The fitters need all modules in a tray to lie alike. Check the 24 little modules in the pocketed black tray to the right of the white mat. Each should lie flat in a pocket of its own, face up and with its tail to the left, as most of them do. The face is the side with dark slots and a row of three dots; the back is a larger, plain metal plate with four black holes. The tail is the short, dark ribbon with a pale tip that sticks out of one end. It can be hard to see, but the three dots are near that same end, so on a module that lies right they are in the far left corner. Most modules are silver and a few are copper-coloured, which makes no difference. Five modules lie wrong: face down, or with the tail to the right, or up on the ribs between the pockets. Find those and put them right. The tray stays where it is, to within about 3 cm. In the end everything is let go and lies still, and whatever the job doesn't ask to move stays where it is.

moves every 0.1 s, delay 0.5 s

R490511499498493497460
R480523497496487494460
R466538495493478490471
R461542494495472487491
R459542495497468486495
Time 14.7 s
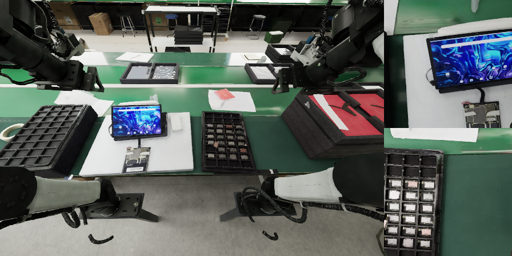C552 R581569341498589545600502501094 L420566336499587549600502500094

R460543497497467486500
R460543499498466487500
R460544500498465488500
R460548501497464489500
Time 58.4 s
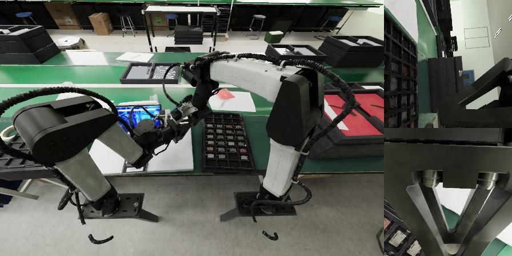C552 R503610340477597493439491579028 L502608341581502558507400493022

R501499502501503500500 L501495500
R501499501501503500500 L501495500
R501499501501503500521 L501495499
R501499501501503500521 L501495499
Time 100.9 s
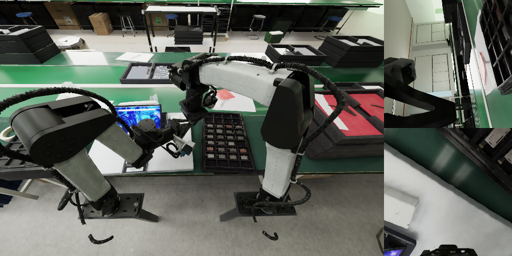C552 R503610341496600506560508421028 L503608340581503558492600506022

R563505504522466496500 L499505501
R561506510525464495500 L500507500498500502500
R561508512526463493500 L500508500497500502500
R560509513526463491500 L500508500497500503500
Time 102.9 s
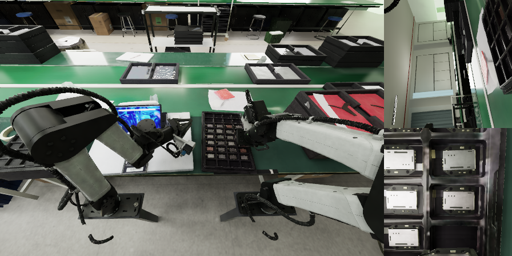C552 R562632332501594535600500497028 L503607341581502559493600507022

R501492512507502502500 L500497499
R501492512507502502500 L500497500
R501492512507502502500 L500498500
R501492512507502502500
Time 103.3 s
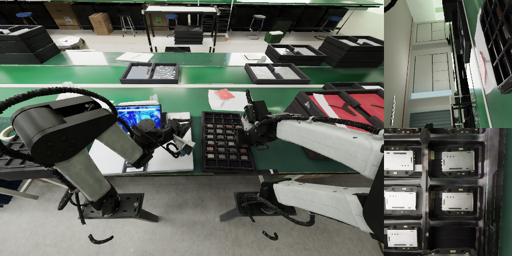C552 R562632332501594535600500497028 L502608341581503559492600506022

R501492511506501502500
R500494508505501502500
R500495505503500501500
R499497503
R499497502
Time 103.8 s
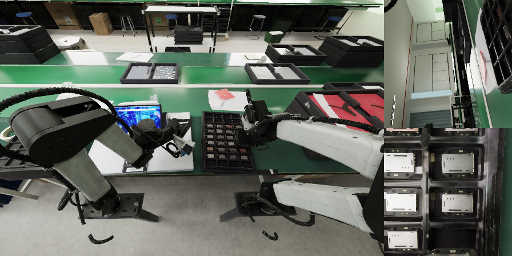C552 R562632333501593536600500497028 L502608341581503559493600506022

R499497502
R499497502
R499497502
R499497502
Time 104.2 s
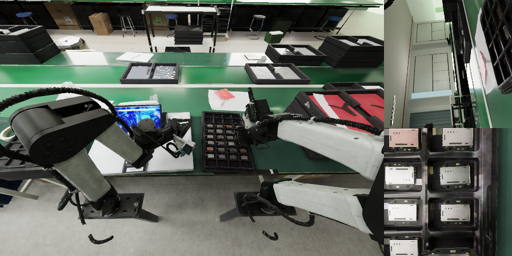C552 R562631335501592539600501495028 L502608341581503559493600506022

R499497502
R499498502
R500498502
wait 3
R501500501
R502502501499501500500
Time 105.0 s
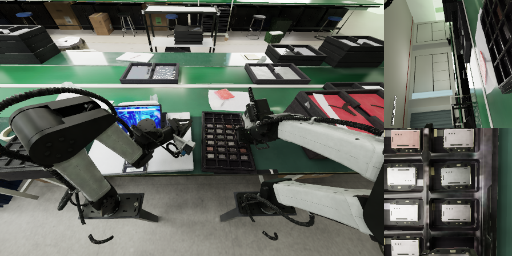C552 R562631335500592540600502496028 L502608341581503559492599506022

R502505500498501499500
R501508498496500499500
R501509498496500499500
R501511497495500499500
R501512497494500499500
R501511497495500499500
R501512496494500499500
R501512496494500499500
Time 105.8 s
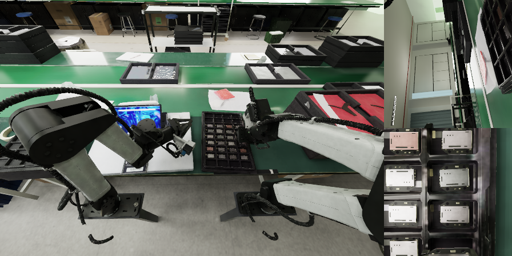C552 R562631335500592540600502496028 L502608341581503559492599506022

R501512496494500499500
R501512496494500499500
R501512496494500499500
R501511496495500499500
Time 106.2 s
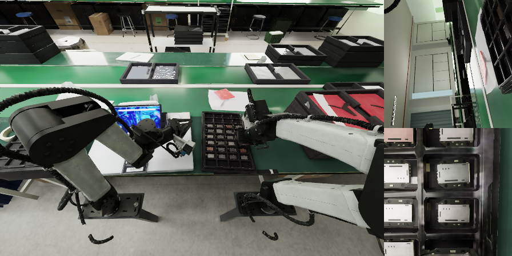C552 R563633335501593537600501496028 L502608341581503559492599506022

R501511496495500499500
R501510496495500499500
R501512495494501499500
R501512494494501498500
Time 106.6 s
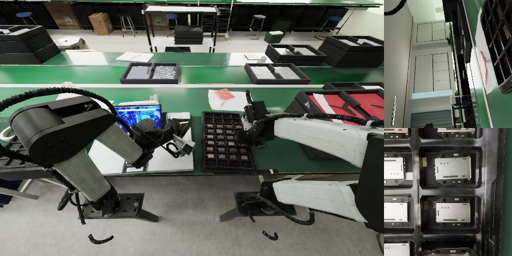C552 R563635334501594533600500496028 L502608341581503559492599506022

R501512494494501499500
R501511494494500499500
R500500500500500500500
hold
